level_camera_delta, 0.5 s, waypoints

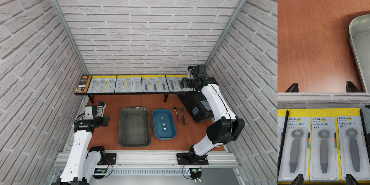R 352 601 573, -2 74 68, 100 0 3, 59. L -235 724 350, 11 82 56, 98 -1 -18, 60. Camera 886, 1 78 63, 100 -1 0

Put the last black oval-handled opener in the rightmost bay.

R503496408501502500501 L500500500500500500499
